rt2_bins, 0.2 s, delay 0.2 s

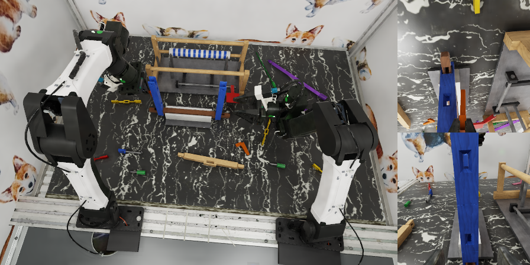R 376 -65 107, 0 100 0, 100 0 0, 47. L 392 240 135, 9 -34 -94, 99 0 10, 6. Camera -33 35 801, 40 3 -92, 8 -100 1

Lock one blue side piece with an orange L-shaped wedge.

0 127 128 129 128 128 128 120 128 127 129 127 128 128 255
